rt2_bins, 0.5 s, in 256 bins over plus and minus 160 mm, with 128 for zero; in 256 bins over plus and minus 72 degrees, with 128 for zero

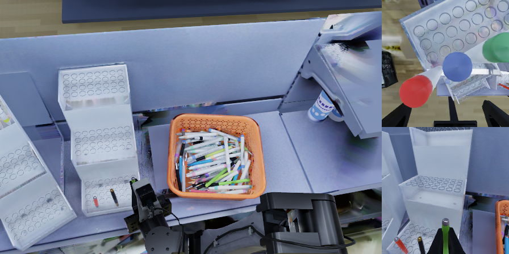R 213 9 169, 96 27 -8, 27 -96 0, 8. L 270 357 302, 43 -1 -90, -1 -100 1, 92. Camera -75 7 893, 49 -18 -85, -20 -97 9

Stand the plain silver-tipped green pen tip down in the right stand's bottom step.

0 127 128 124 126 128 128 255 128 128 128 128 128 128 0
